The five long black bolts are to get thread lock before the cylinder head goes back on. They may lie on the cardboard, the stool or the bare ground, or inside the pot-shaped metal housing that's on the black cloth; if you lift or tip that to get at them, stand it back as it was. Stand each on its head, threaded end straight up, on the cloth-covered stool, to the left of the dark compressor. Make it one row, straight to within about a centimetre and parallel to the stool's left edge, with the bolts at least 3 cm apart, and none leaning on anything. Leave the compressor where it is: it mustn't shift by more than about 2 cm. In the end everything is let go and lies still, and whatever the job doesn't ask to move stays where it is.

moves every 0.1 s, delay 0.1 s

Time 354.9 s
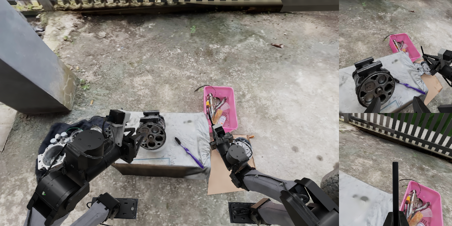C563 R544675325472515595591474531007 L473623296552551568585476453041

R441421472522482508494 L531492492491510495500
R439422468521481510494 L528494493491508496500
R440426463519481510494 L523498495491507497500
R441429461517481511494 L519498495492506497500
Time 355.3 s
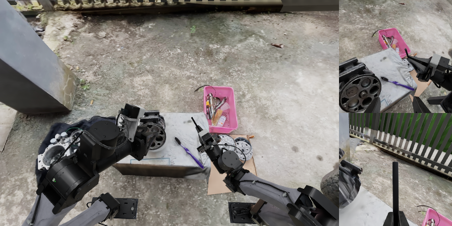C563 R520659315449500586583472549007 L483622297559556559580471447041

R446433460515483511494 L514498496494504497500
R451438462513484511494 L512500495495503498500
R465451471511488510494 L509499495496503498500
R477462481509492508494 L506497495496502498500
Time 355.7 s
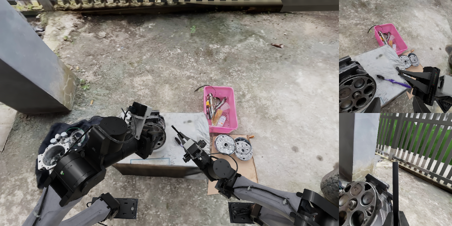C563 R503647304436490576575472560007 L486623297560558556579470447041

R489472491507496506494 L505496496497502497500
R495473495507498506494 L504495496497502497500
R498472496507499506494 L504495496497502497500
R498472497507499506494 L504495496497502497500
